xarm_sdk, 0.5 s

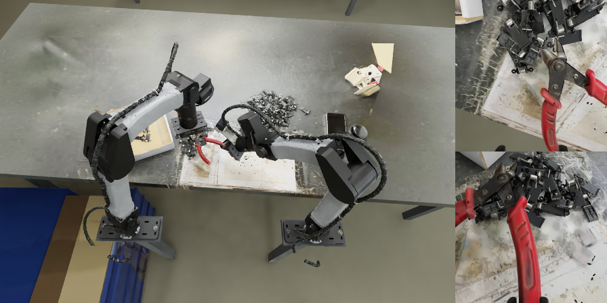R 295 0 85, 34 64 -69, 88 -48 -2, 16. L 285 115 148, -1 1 -100, 39 -92 -1, 35. Camera -173 -4 872, 49 -1 -87, 2 -100 2
right.set_servo_cartesian([294.6, -0.4, 84.6, -178.2, -46.5, 59.9])
right.set_gripper_position(148)
left.set_servo_cartesian([285.5, 115.3, 148.1, -179.2, 0.4, 23.2])
left.set_gripper_position(317)

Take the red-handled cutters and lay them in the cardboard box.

right.set_servo_cartesian([310.2, 17.3, 95.2, -179.8, -49.0, 60.8])
right.set_gripper_position(0)
left.set_servo_cartesian([281.0, 110.1, 158.6, -180.0, 0.0, 25.2])
left.set_gripper_position(319)
